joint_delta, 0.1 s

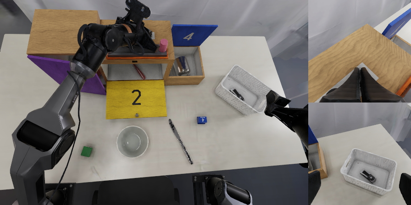R joints -25 50 -57 6 47 -6, 251 -398 350, 77 -30 -57, -36 -93 -1, 97. L joints -28 132 -133 -19 44 23, 547 -48 250, 59 -55 -60, -68 -73 0, 0. Camera 150 -6 707, 29 -10 -95, -5 -99 9

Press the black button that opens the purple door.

R500500500500500500501 L500515511505518501500
